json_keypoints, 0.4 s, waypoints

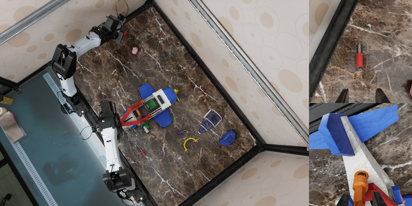R 133 13 144, 0 -2 -100, 38 92 -2, 29. L 455 465 91, 46 22 -86, 39 -92 -2, 32. Camera 262 -157 1346, 9 12 -99, 81 -59 0
{"right": {"points": [132.2, 15.4, 264.4, 123.2, -10.1, 144.9, 142.2, 35.4, 144.0]}, "left": {"points": [399.9, 439.1, 194.7, 465.1, 441.5, 90.8, 444.6, 489.3, 92.0]}}

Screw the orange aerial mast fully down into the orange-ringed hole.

{"right": {"points": [133.7, 13.4, 268.2, 125.0, -8.4, 148.1, 143.4, 36.1, 148.4]}, "left": {"points": [399.9, 438.9, 194.8, 465.0, 441.8, 90.9, 444.8, 489.0, 92.2]}}
